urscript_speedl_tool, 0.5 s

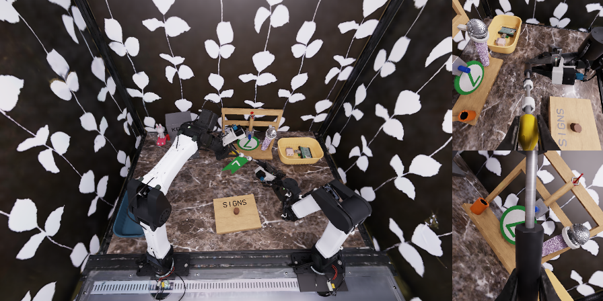R 198 725 517, -34 1 94, 61 -76 23, 22. L 46 596 491, 75 64 16, 22 -2 -98, 19. Camera 873, 1 77 64, 100 -1 0

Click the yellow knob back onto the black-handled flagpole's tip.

speedl(in_tool([0.007, 0.000, 0.001, 0.00, 0.03, 0.01]), a=5) # right
rq_move(231) # right
speedl(in_tool([-0.001, 0.000, 0.011, -0.01, 0.00, 0.00]), a=5) # left
rq_move(219) # left
